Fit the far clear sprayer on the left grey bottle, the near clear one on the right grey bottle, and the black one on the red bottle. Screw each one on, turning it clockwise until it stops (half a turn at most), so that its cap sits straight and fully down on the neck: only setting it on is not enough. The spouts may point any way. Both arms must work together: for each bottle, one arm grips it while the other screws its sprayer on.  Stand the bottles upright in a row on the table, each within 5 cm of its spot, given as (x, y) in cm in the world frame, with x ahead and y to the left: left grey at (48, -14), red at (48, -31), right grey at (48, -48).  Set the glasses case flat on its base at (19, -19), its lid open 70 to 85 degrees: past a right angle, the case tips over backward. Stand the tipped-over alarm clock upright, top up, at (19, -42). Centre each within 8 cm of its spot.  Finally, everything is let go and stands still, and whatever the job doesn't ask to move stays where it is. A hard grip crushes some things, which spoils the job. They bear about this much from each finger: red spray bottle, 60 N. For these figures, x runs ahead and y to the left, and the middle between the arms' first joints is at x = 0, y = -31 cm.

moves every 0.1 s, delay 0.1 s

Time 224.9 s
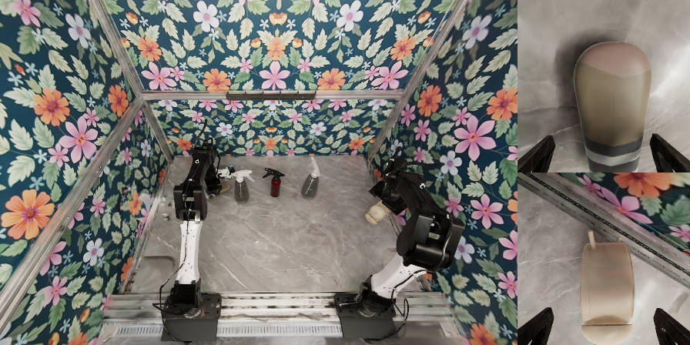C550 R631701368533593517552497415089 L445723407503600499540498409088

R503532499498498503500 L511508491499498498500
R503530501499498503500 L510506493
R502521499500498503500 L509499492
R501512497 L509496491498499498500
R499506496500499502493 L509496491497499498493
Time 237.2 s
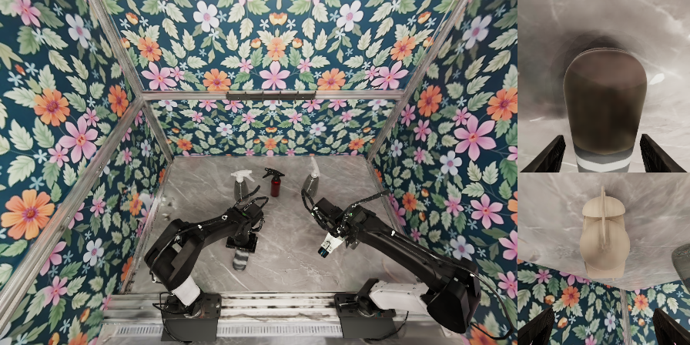C550 R578688335538583540429498570087 L483722331503600498598497480070

R504501497499499496500 L498500501
R504501497499499496500
R504502497498499496500
R504502496498499496500
R504502497498499496500
R504502497498499496500
R504502497498499496500
R504502497499499496500
R504502497499499496500
R504502496498499496500
R504502496498499496500
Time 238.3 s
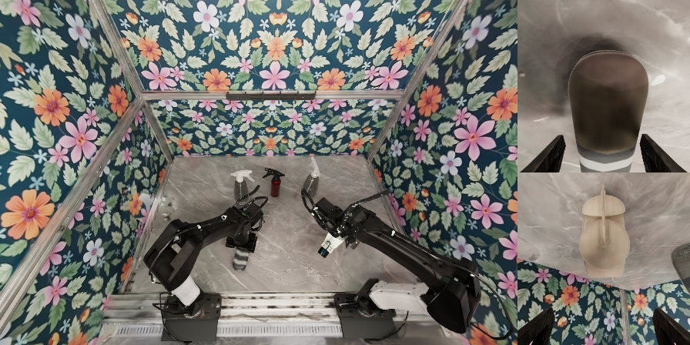C550 R578688336538583541428498570087 L482722331503600499598497480070

R504502496498499496500
R504502496498499497500
R503502496498499497500
R503502496498499497500
R504502496498500497500
R503516500498500497500
R502530503498501497500
R503541506498501496500
R504545508498501496500
R505539510
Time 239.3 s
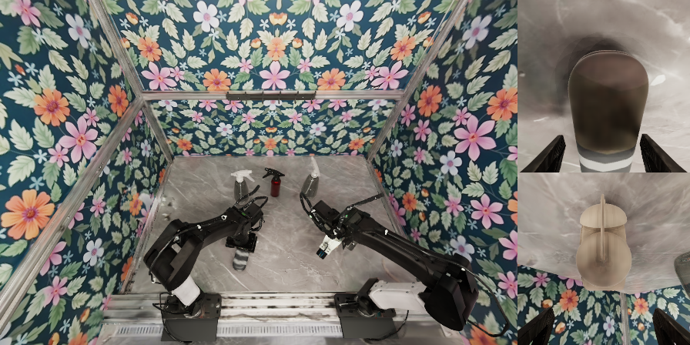C550 R578695336539583539428500570087 L482722331502600499598497480070

R506532510
R507528509
R509528508
R510528507
R510528506
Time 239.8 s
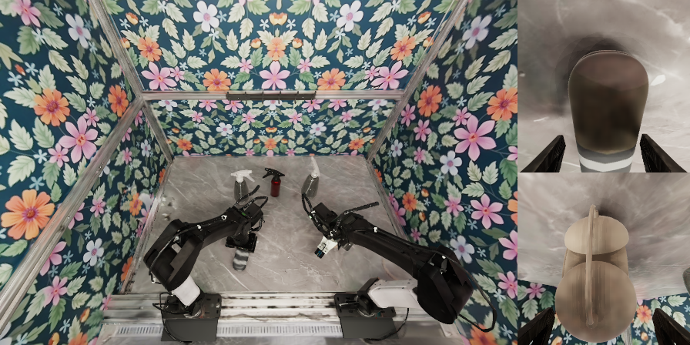C550 R580705340539583540429499571087 L482722331502600499598497480070

R507520503
R505513500
R503508498498499498493
R505508496497500497493
R506508495497500497486
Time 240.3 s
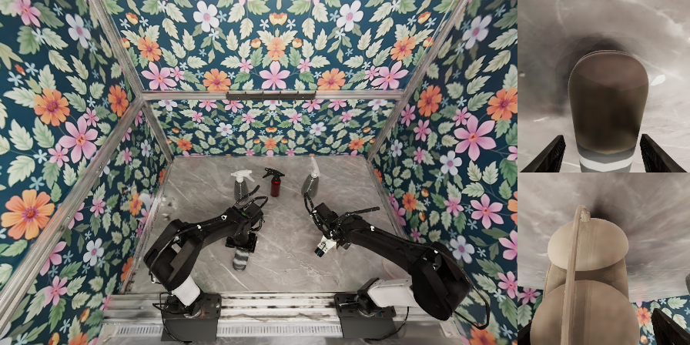C550 R581709343539582541429498570083 L482722331502600499598497480070

R505508494497500497486
R505508494497500497486
R505508494497500497486
R505508494497500497486
R505508494497500497486
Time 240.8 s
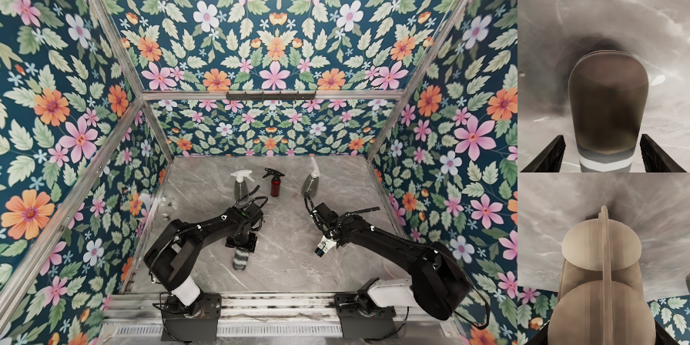C550 R581709343539582541429498570060 L482722331502600499598497480070

R505508494497500497493
R505508494497500497493
R505494494497500497493
R505480494497500498490
R504467494497500498490
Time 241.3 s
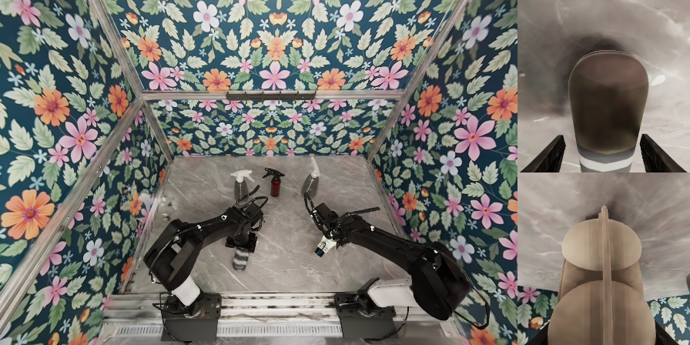C550 R582708342539582541429499570060 L482722331502600499598497480070

R502455497
R501463499
R502477496
R504490494
R503493496
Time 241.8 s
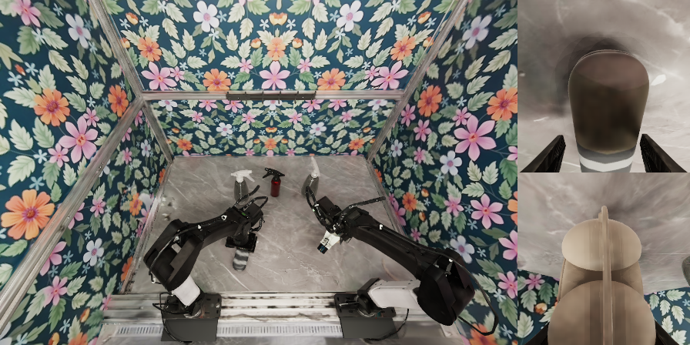C550 R582699342541583539429502570060 L482722331502600499598497480070

R501492498
R500492500
R500492500
R499492500
R499492500
R499492501
R499492501
R499492501
R499492501
R499492501
R499492501
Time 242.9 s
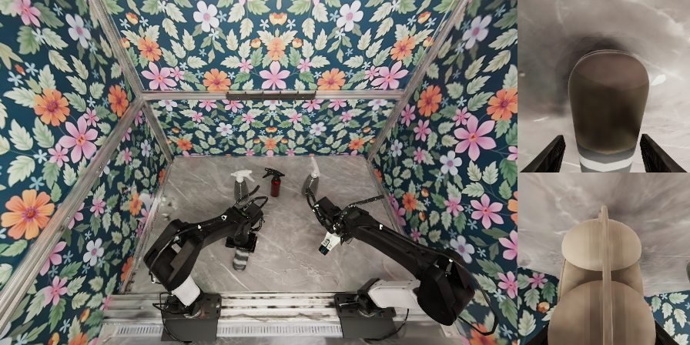C550 R582699341541583538429503570060 L482722331502600499598497480070

R499494501
R500496500
hold
hold
hold
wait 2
